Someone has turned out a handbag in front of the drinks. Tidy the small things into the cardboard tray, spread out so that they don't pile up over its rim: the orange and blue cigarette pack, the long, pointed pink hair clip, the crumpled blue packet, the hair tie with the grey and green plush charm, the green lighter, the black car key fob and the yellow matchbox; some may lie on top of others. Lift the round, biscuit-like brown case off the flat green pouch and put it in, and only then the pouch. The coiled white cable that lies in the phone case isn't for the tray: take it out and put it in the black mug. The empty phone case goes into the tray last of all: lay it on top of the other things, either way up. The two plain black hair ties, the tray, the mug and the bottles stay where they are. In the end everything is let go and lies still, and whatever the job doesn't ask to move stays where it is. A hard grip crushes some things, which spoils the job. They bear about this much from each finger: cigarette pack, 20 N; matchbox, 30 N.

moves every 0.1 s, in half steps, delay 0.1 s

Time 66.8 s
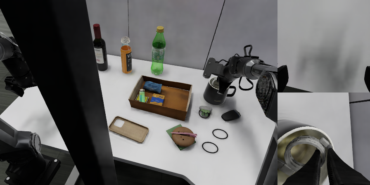C545 R584643411510579560538441571011 L404635381497599517600504494099

R495516491
R496508493
R496506495
R499504496
hold
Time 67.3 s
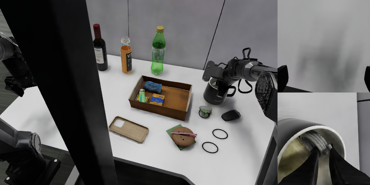C545 R584646410509581558538443573013 L404635381497599517600504494099

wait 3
R495464483
R489430464
R479430442492498502500
R469446430487496504500
R459476422482494503518
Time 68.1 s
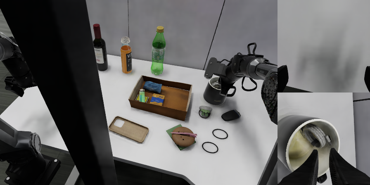C545 R583638405509581558537444574013 L404635381497599517600504494099

R455496415478492504518
R451500416479492506510
R451500418477492507500
R448498421477492507500
R445498420477490507500
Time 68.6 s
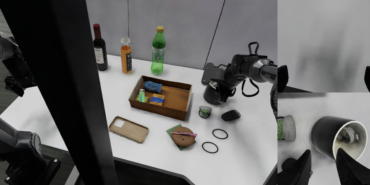C545 R574636389504588546534455582031 L404635381497599517600504494099

R442498421476490509500
R438498424474490510500
R433498428472488510500
R430498431470486511500
R432506430470486511500
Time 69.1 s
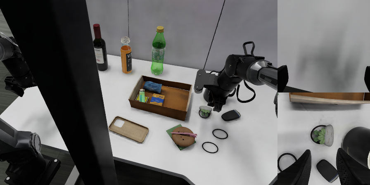C545 R563636375497595531530471591031 L404635381497599517600504494099

R435514427472488510500
R441520427474490512500
R449522434478490511500
R460516447481492508500
R466512456485494506500
